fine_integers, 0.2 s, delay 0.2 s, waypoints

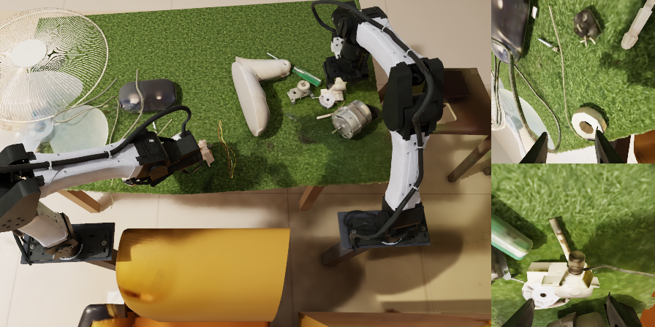R 407 -324 55, -5 -2 -100, 10 -99 1, 64. L 196 196 93, 46 29 -84, -69 -49 -54, 41. Camera -168 -25 1036, 34 -2 -94, -5 -100 1
40736,-32367,5452,31239,1579,-737,6356,19618,19601,9278,-23243,12152,-3912,4080

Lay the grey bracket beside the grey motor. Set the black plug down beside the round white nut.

41278,-25359,10432,30542,-1572,941,6388,25624,14958,9571,-29583,6851,-384,5165
